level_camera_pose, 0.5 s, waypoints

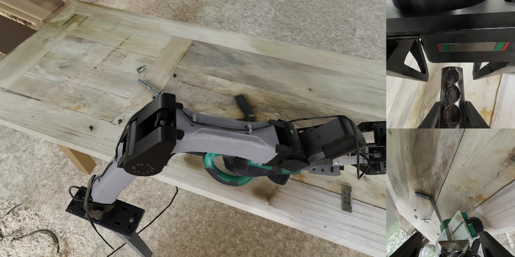R 401 536 324, -29 82 50, 4 53 -85, 73. L 349 528 312, 73 55 40, 2 56 -83, 32. Camera 705, 0 81 58, 100 0 0
R600634331471582550504553415073 L587632328573555540502556417032

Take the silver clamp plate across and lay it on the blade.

R600634330471582550504553415000 L587629328574553541504557418000
